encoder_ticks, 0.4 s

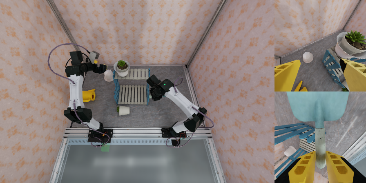R joints 40 84 87 -78 6 111, 238 -127 222, 27 9 -96, -91 -30 -28, 22. L joints 11 92 111 -58 35 20, 416 265 379, 70 -49 -52, -53 -85 8, 93. Camera -160 -4 985, 50 0 -87, 0 -100 -1
2503,2999,3041,1160,2119,3313,22,2178,3093,3307,1392,2451,2277,93

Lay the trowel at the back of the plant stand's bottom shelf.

2611,3041,3088,1239,2187,3362,0,2181,3167,3327,1384,2386,2270,93
